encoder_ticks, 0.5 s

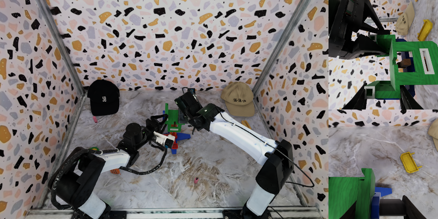R joints 42 102 94 -48 28 33, 386 -65 224, 70 -2 -71, -2 -100 2, 55. L joints -29 90 35 55 17 91, 357 40 218, 68 -73 1, 1 0 -100, 46. Camera -139 70 867, 65 -3 -76, -2 -100 3
2528,3204,3120,1500,2370,2428,55,1715,3077,2446,2672,2246,3081,46

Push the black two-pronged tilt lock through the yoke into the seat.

2527,3201,3118,1505,2371,2425,76,1717,3076,2445,2671,2238,3078,33
